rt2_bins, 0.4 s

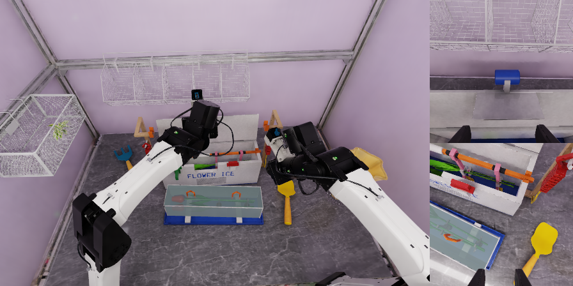R 320 -185 252, 54 21 -81, 37 -93 0, 29. L 489 33 307, 89 -1 -45, 0 -100 2, 60. Camera -62 11 809, 67 -3 -74, -5 -100 -1

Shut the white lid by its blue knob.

0 128 128 128 128 128 128 171 139 122 129 129 124 127 91
